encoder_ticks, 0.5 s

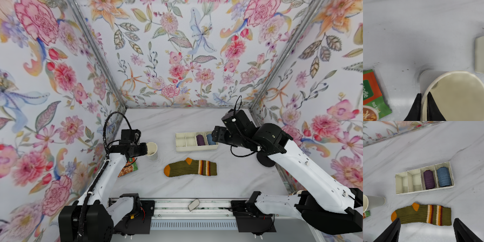R joints 44 77 93 -70 17 47, 261 -122 306, 61 18 -77, -6 -96 -27, 70. L joints 2 67 47 -41 10 -9, 282 287 116, 48 -15 -87, 9 -97 22, 8. Camera -60 60 797, 64 0 -77, 0 -100 0
2548,2919,3104,1248,2240,2584,70,2074,2812,2578,1577,2158,1945,8

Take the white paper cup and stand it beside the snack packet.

2548,2919,3104,1248,2240,2584,70,2075,2810,2570,1583,2160,1942,24
